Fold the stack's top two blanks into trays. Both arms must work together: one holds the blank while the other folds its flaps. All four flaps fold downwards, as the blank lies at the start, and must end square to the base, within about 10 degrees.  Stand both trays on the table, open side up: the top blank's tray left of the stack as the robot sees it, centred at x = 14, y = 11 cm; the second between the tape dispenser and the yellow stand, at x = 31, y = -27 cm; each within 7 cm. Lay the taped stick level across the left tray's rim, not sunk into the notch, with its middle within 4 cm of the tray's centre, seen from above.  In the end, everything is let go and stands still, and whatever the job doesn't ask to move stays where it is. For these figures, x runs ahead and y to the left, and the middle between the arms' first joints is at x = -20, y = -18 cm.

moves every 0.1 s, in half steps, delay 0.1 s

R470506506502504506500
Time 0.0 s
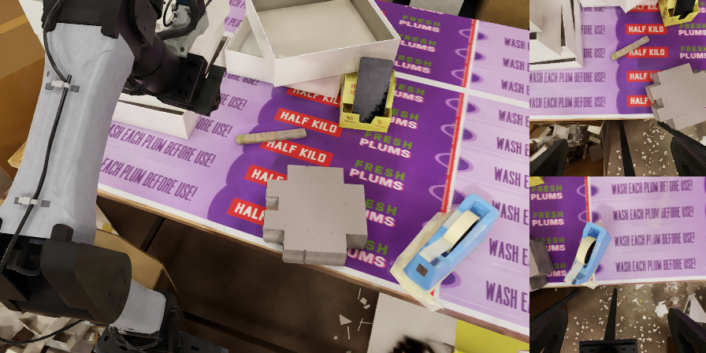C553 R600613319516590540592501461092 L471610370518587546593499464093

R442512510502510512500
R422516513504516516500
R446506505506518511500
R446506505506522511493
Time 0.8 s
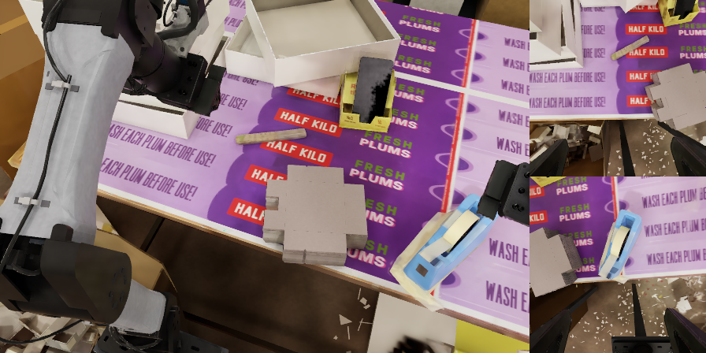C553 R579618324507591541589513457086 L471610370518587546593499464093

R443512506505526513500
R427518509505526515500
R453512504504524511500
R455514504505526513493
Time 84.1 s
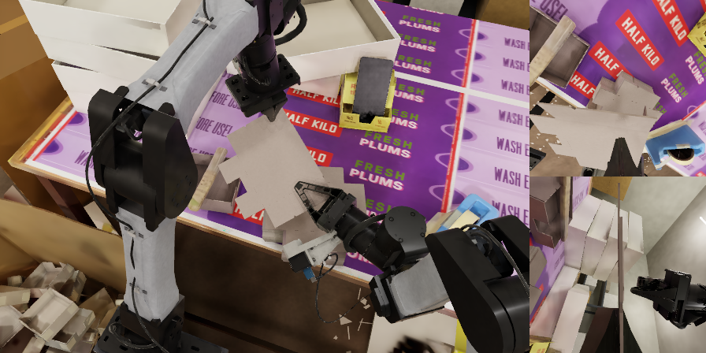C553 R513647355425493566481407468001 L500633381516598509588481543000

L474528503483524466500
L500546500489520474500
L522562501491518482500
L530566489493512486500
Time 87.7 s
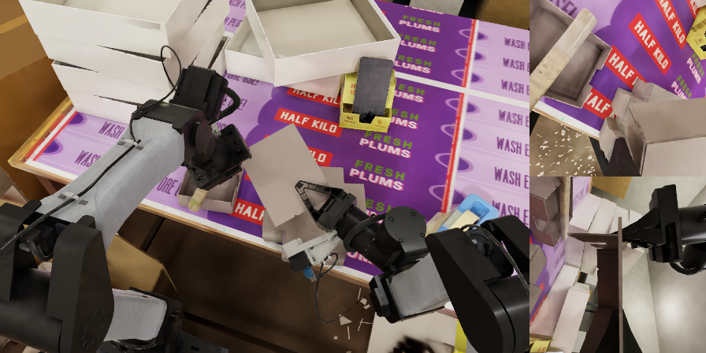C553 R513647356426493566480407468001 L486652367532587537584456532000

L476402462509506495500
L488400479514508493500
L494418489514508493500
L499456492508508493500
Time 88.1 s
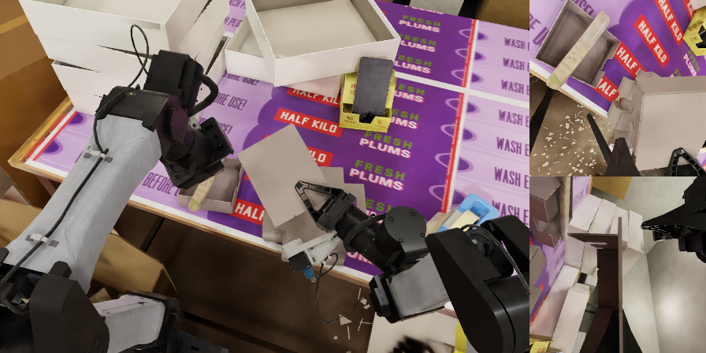C553 R513647355425493566480407468001 L481641360531588536584457533000

L503476497506508494500
L505484496506506494500
L506486498507506495500
L506486498507506495500
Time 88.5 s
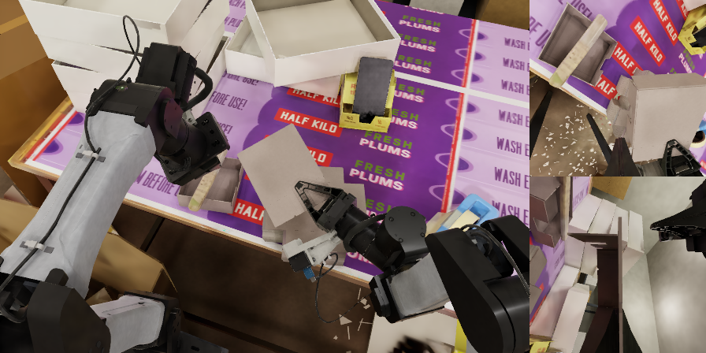C553 R513647355425493566480407468001 L480638360532587537584456532000

L506486498507506495500
L506486498507504495500
L504490499505502496500
L502494499
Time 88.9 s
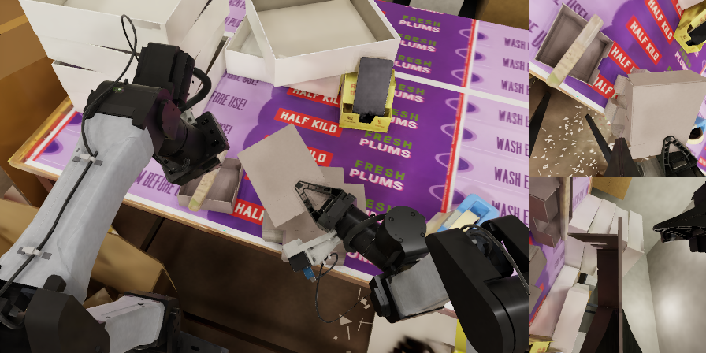C553 R513647355425493566480407468001 L481637359534586538584454530000

hold
hold
hold
R509484501484498508500
R516466503469496515500
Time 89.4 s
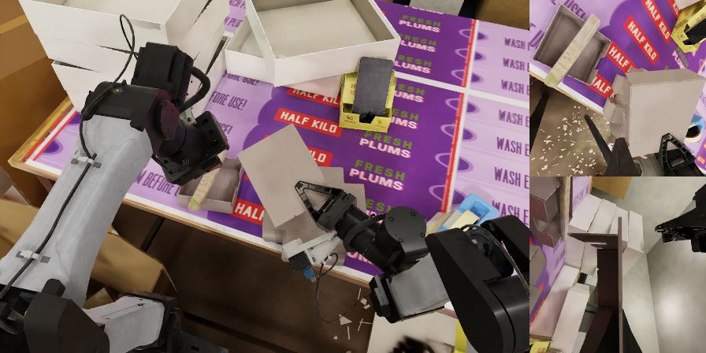C553 R513647355425494566480407469001 L481636359535586538583453529000

R525442506463496522500
R529428509463496528500
R531434510460496530500
R532444507456496531500
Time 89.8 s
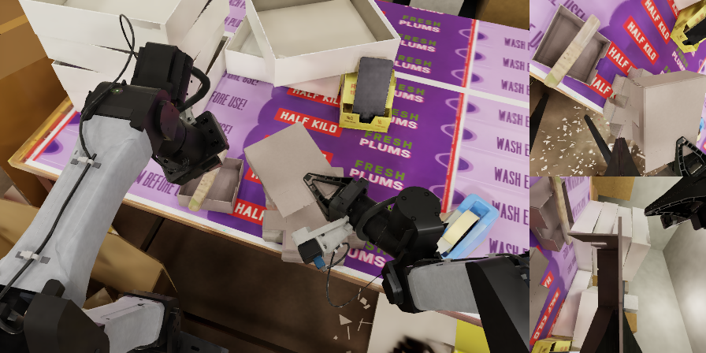C553 R517641356425502566489401490001 L481636359535586538583453529000

R535446509456496531500
R538446510456496531500
R541450513455496529500
R541454513455496529500
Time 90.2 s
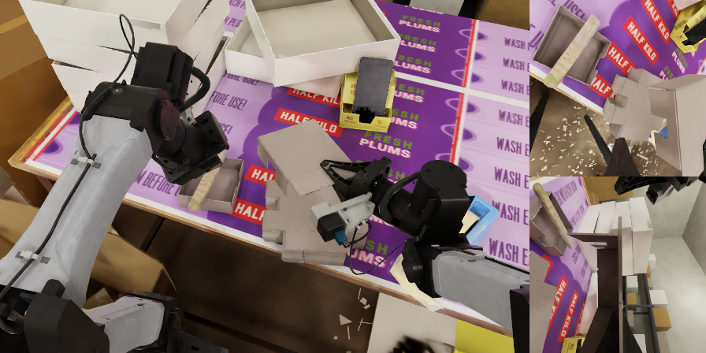C553 R523635359425509565503401516001 L481636359535585538583453529000

R543456512457498528500
R543460512457498528500
R545464511457498528500
R545466513457500528500
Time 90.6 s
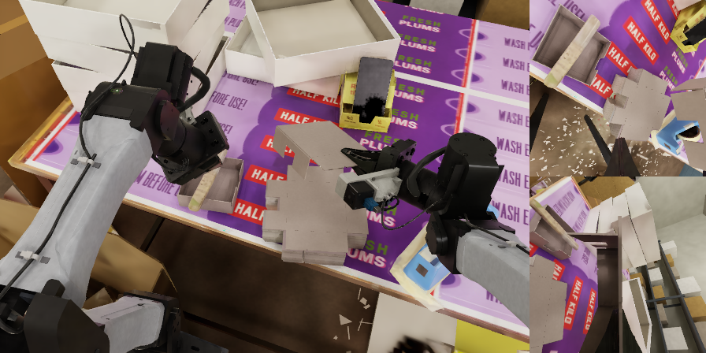C553 R531631362425516564516410541001 L481636359535585538583453529000

R545472513457500528500 L507498508499500503500
R546478515455502527500 L514494514
R547490519453502528500 L529488528499502504500
R549500523452502526500 L542488534498506507500
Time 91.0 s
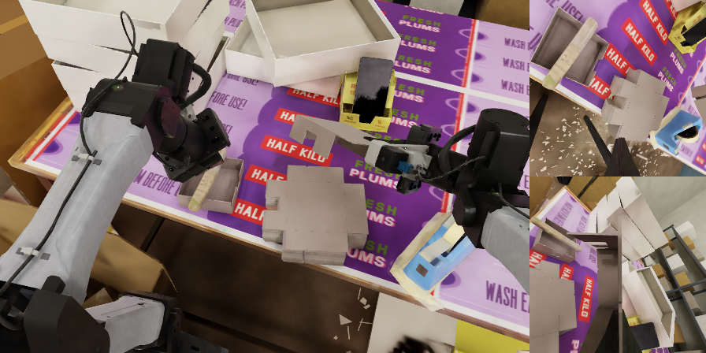C553 R540626364424521562528425560001 L482635361535585538583453528000

R549506525452504526500 L549492535496506508500
R549506523454506525500 L549496535496502508500
R547508523456506525500 L553500534497502510500
R547510523456506525500 L553502534499502509500
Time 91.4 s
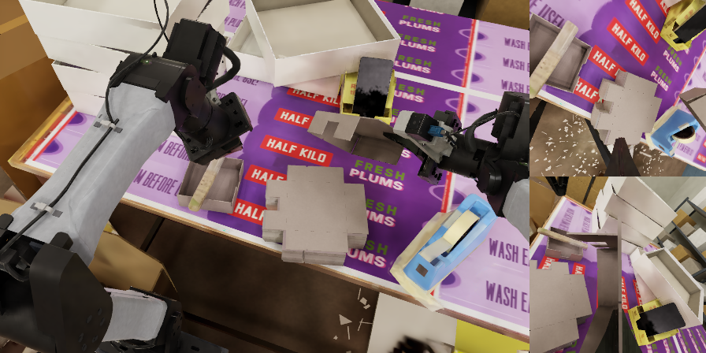C553 R548627368424528559540448576001 L490633366535586536586455525000

R547516525456508525500 L554508532499502509500
R547518525456510525500 L555512529497500510500
R547520525456510525500 L556516526497500510500
R547522525456512525500 L556516526497500510500
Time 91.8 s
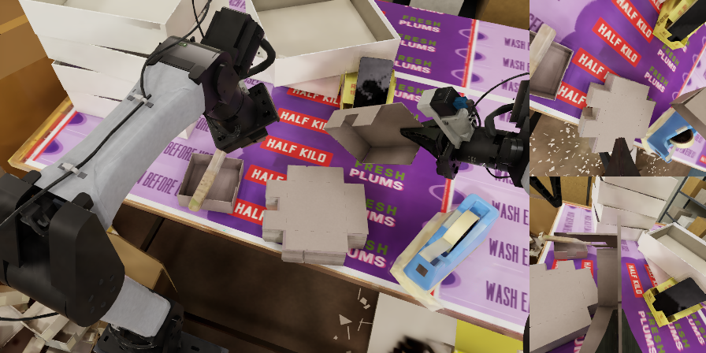C553 R556630372425535555549474583001 L500633371533588535588458522000

R546526526458512524500 L555520523499502509500
R544530527456514525500 L557522522500502511500
R544534527455516523500 L558524519500502511500
R544536527455516523500 L560526519500502511500
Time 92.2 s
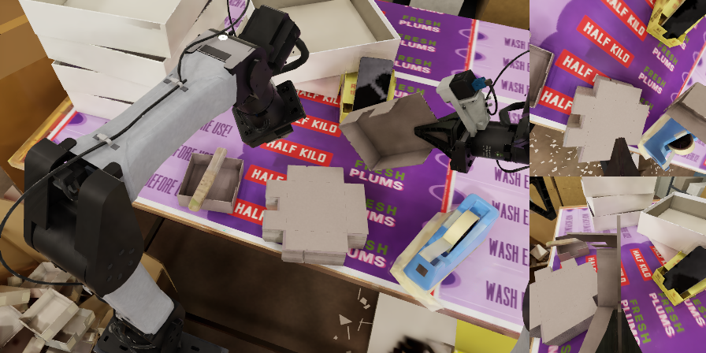C553 R563634376425541552557501582001 L509636375532589533590461520000

R541540526454518521500 L557528517498502511500
R541546526454520519500 L557530517497502510500
R540552524452522520500 L557532516499502509500
R540556524451522518500 L558534513500502511500
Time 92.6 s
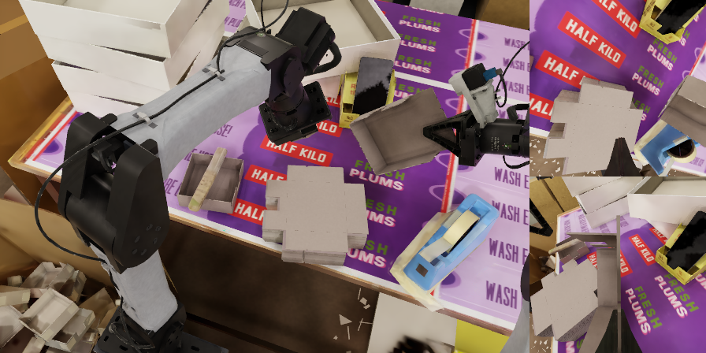C553 R569639379425545549563525574001 L519639378529590532592464517000

R538558522449524518500 L560534512500502511500
R536560523449524518500 L560536512500504511500
R533562520449526517500 L559538510500504511500
R531566521450528516500 L559540510500504511500
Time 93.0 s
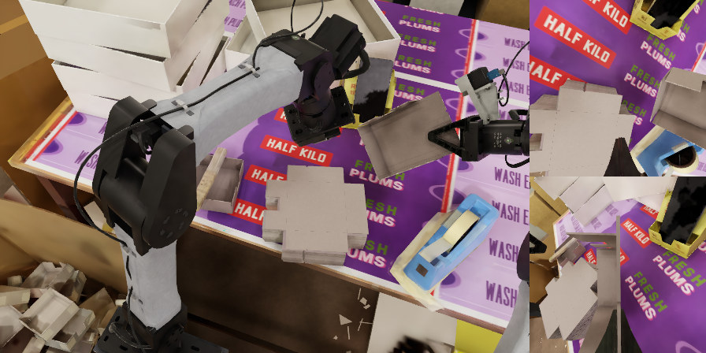C553 R574646383426550545567547557001 L528644380527591531593467515000

R528568518449528517500 L558540509500502511500
R527568516447530517500 L558542509500502511500
R524570515449530517500 L558542507500504511500
R524572513449532517500 L557544505500504511500
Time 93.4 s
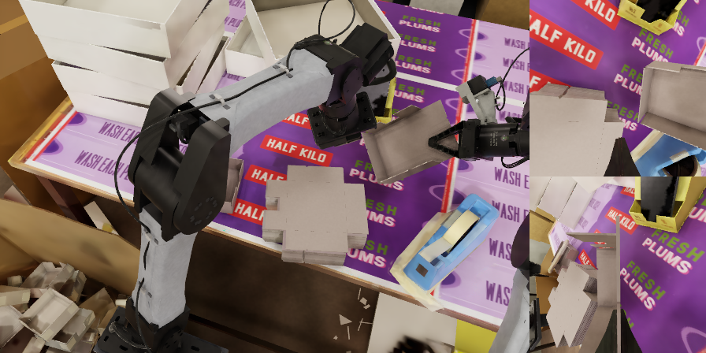C553 R577654386428556542570563535001 L538648382526592530595470512000

R519570510450530516500 L556546503498504511500
R516570509452530513500 L556548503498504513500
R512562504465522510514 L555550499498504513500
R507554502475516507506 L552552498498504513500
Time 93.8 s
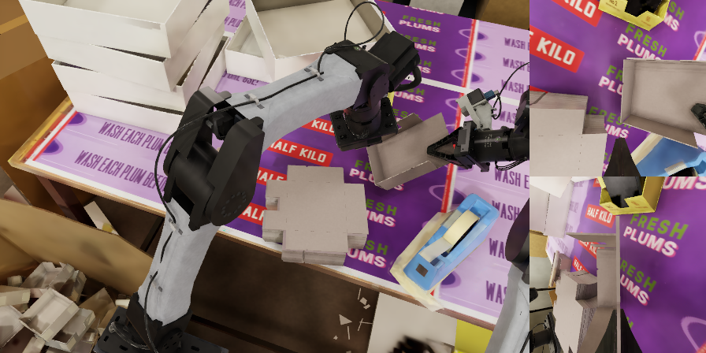C553 R580663388431560539569572510003 L547653384524593529596472509000

R499540498488512507507 L552552496498504513500
R494538494494512506500 L552554496498504513500
R488530485494512506516 L549556499498504513500
R488500485499512504512 L545558501498502513500
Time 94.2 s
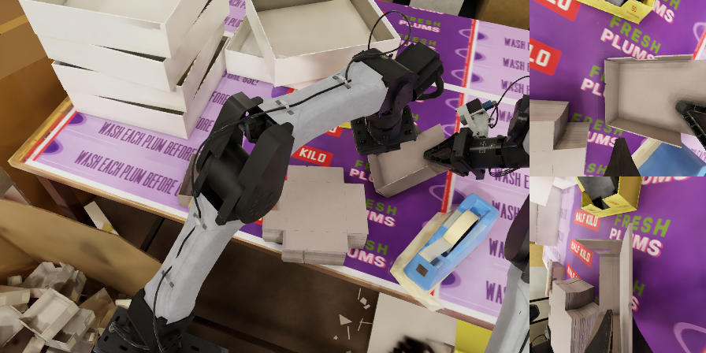C553 R581670389433561542568573503014 L556658385522593528597475506000

R498468490503510503506 L534558507498500511500
R505458492501506504500 L527560509499500509500
R512470493 L521560511499500509500
R518482496 L522562513499500509500
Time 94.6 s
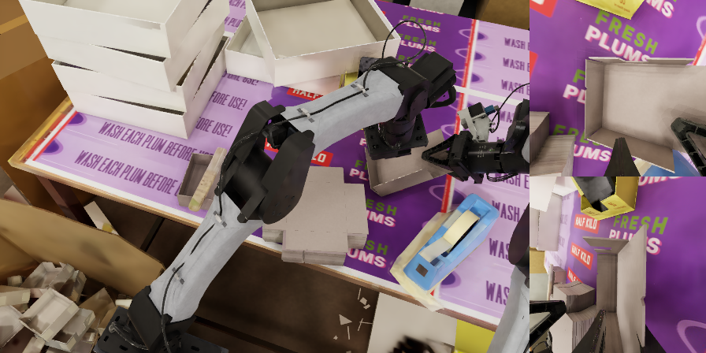C553 R580669388434560545567574500023 L562665387521594528597477505000

R529502502 L523562517499500509500
R535526502 L520566514499500509500
R532556499 L515570512499500509500
R527576499 L512568510499500509500
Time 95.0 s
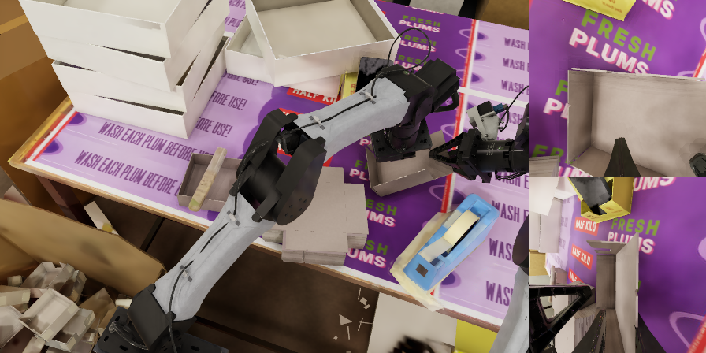C553 R584668388435560546567574499023 L566671391521594528597477505000

R516564498 L507554508499500509500
R510552498 L507554508500500506500
R508544499 L506556506500500506500
R506540500 L504554505498500507500
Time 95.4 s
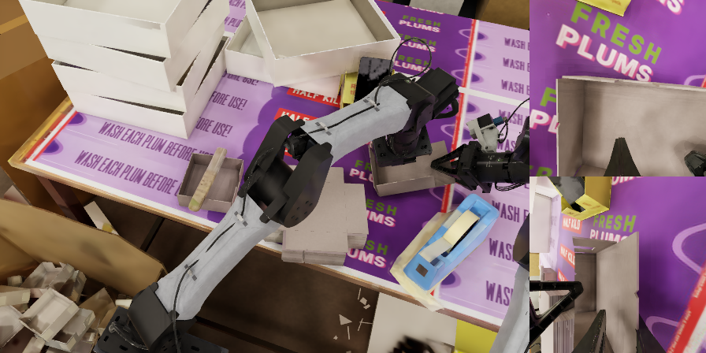C553 R587676388435560546568574499023 L569676392521594528597477505000

R505536496 L500560500497500510500
R502530495 L499556498499500509500
R501524497 L499550498498500507500
R501524496 L494548496499500509500
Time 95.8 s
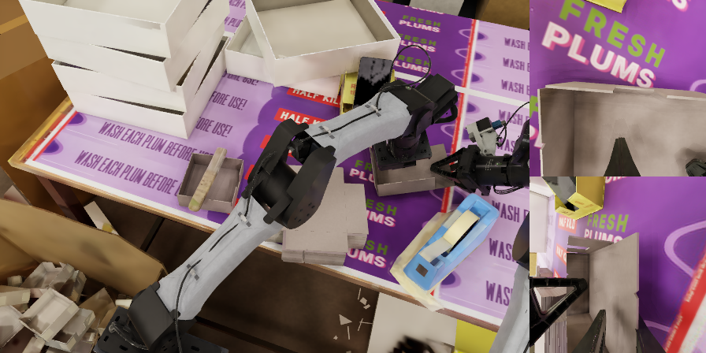C553 R588679389435560546568573499023 L570680393521594528597476505000

R501522496 L491556493497500510500
R500522494 L490564489496500512500
R498522494 L484568485495500515500
R498522494 L484564486494500513500
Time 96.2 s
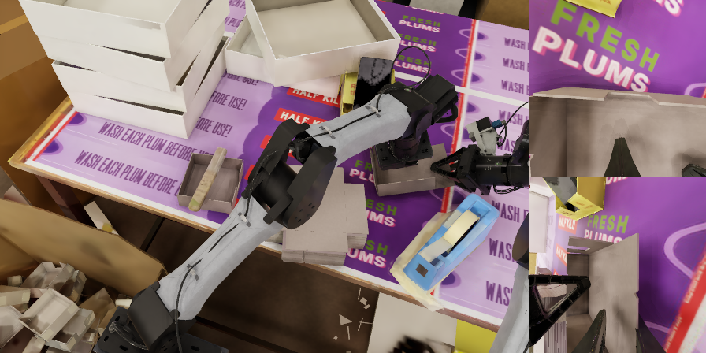C553 R588679389435560546568573500023 L571681394523593529597474505000

R498518494 L482564485495500515500
R499510496 L483556487494500513500
L483554487494500513500
L484552486494500513500
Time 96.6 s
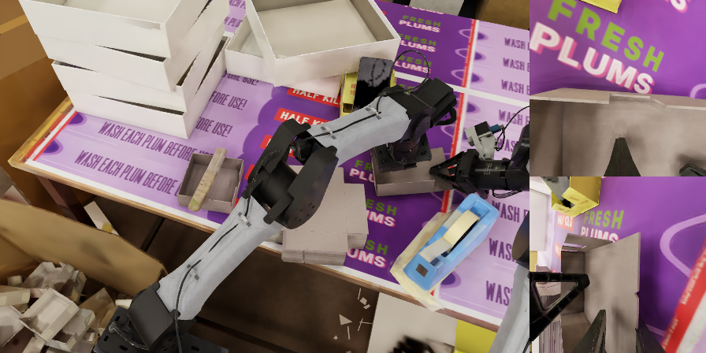C553 R588681388434559546567575500023 L571683394523593529597475505000

L484550486494500513500
L484552486494500513500
L484546486496500512500
L488534491497500510500
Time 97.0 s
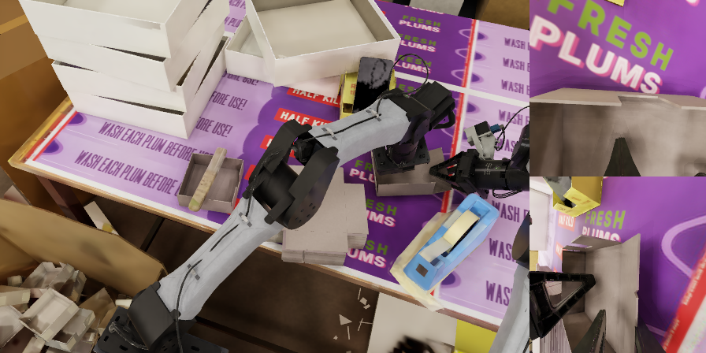C553 R588681388433559546566575501023 L570686394521594528597477505000

L492520495498500507500
L492518495498500507500
R493494498 L492518496498500507500
R489488498 L492518496
R485482499 L495518498
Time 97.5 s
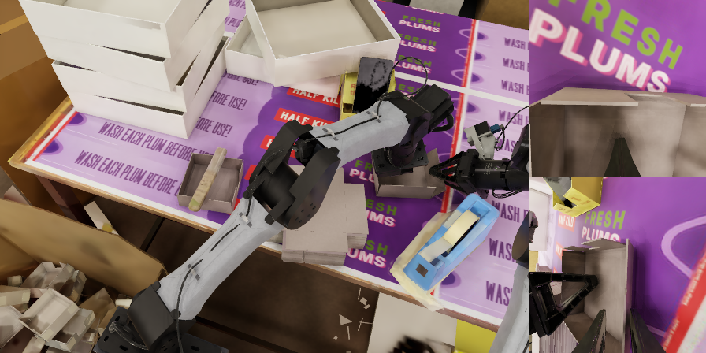C553 R588681388433559546566575501023 L570686394520594528597478505000

R482472502 L495518498
R486468503 L495518498
R486466503 L495518498
R487464505 L495518498
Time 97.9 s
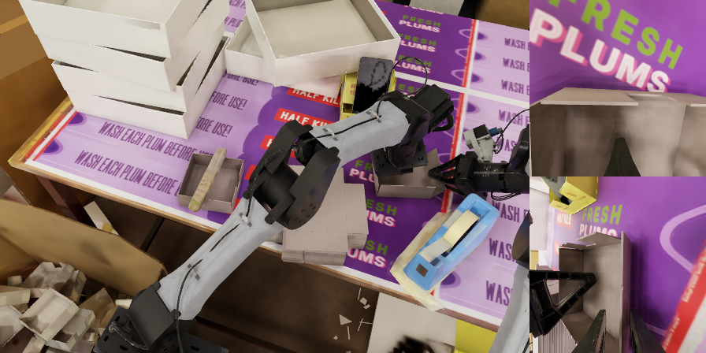C553 R587682387433559545566575499023 L570686394520594528597478505000

R489462506 L495518498
R489462506 L495518498
R489462506505500496500 L495518498
R492464507505500496500 L495518498
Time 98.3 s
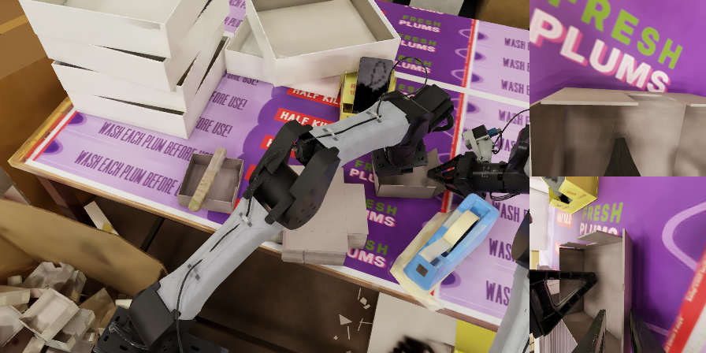C553 R587682387433559545565576499023 L570686394520594528597478505000

R496472506 L495518498
R499486503 L495516498
L495516498
R502506499 L495516498
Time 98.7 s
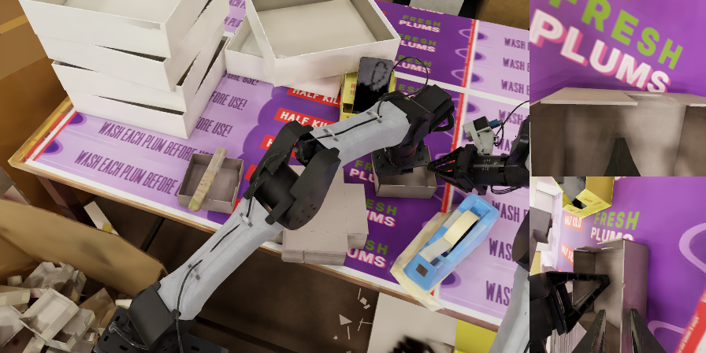C553 R586677388433559546566575501023 L570686394519594528597478505000

R502506499 L495516498
R502506499 L495516498
R502506499 L495516498
R502506499 L495516498
R502506499 L495518498
R502506499 L495516498
R502506499 L495516498
R502504499 L495516498
R502504499 L495516498
R502504499 L495518498
L495516498
L495516498
L495516498
L495516498
R519500500501504497500 L490492489
R535498498503506497500 L485466482
R544494499503506497500 L480440473
R554488497505508496500 L476414468
R549484501507506495500 L487396471
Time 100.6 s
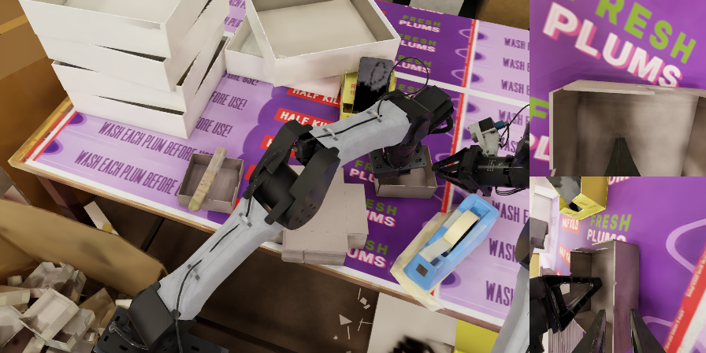C553 R589677388435559548567574499023 L567686391514596526598484506000

R546468503505502496500 L494372472507502489500
R543450506 L495350470509502484500
R542438510509500495524 L484346461511500483522
R535442509507500495524 L474354458511500483522
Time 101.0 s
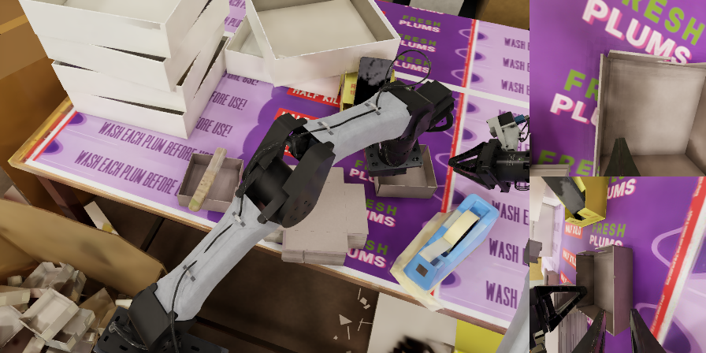C553 R595670387437560549568574497030 L562678387511597523599488506004

R525450504504498499534 L472378459509500484540
R522452507506498498523 L477396466507500485540
R517476507506498498511 L490420478507500485533
R513498506 L502434487507500485515
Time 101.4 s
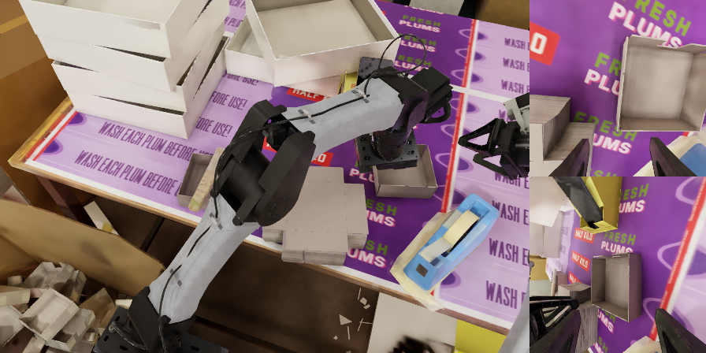C553 R598660388438560550569573499069 L555667381511596524599487506060

R510510503 L510440492507500485500
R507512502 L512440493507500485500
R507510502 L512436493507500485500
R507508502 L512436493507500485500
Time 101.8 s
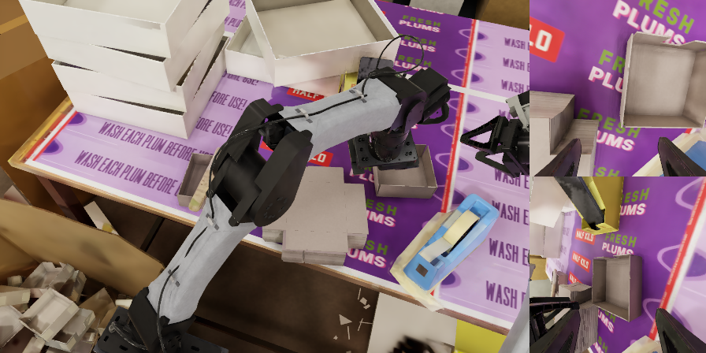C553 R599659388438560550569572499070 L555667380511596524599487506070

R507508502 L511442494506500487500
R504504501 L509454497505500490500
L508476497502500493500
R499496503 L506492498
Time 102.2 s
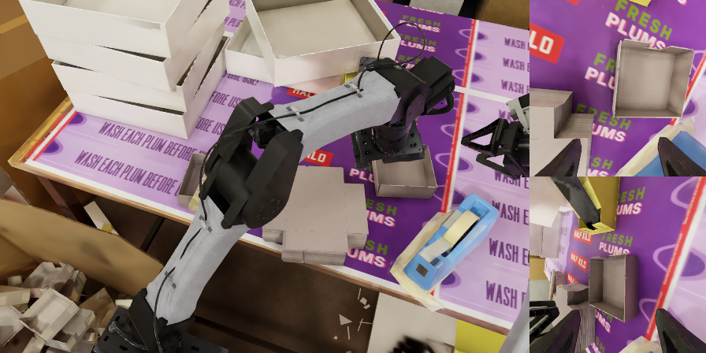C553 R600661388438560550569572499070 L556660380516595527598482505070

R499496503 L504498499
L504498499
hold
hold
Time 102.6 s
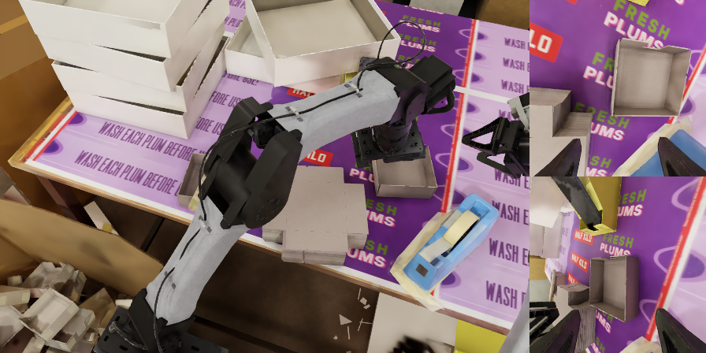C553 R600660388438560551569572500070 L556660379517595527598481506070

hold
hold
hold
hold
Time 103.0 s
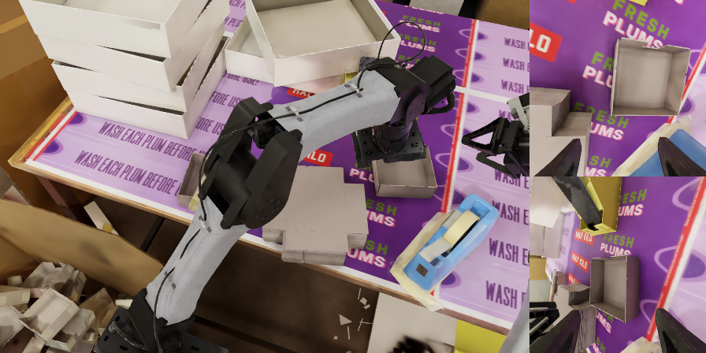C553 R600660388437559550569573500070 L556660379517595527598481505070

hold
hold
hold
hold
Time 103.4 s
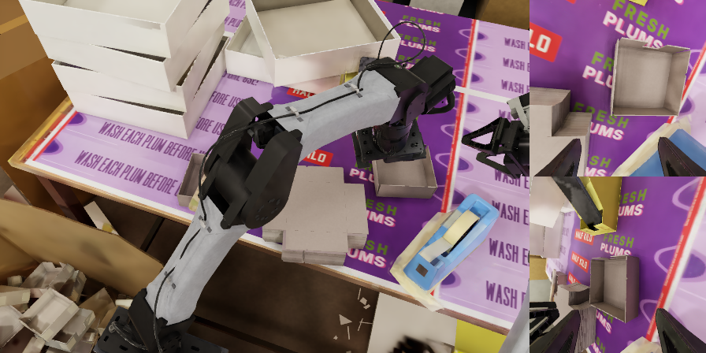C553 R600660388437559550569573500070 L556660379517595527598481505070

hold
hold
hold
hold
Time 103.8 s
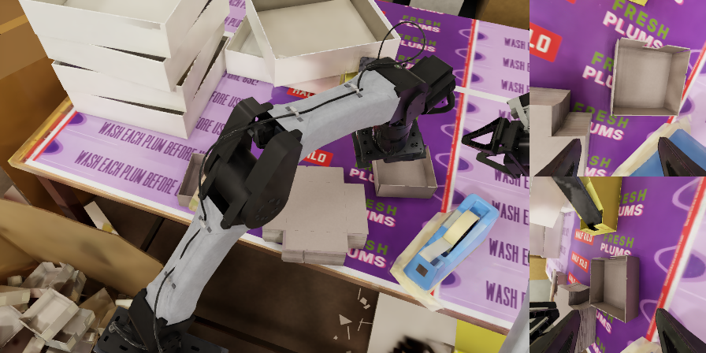C553 R600660388437559550569573500070 L556660379517595527598481505070

done
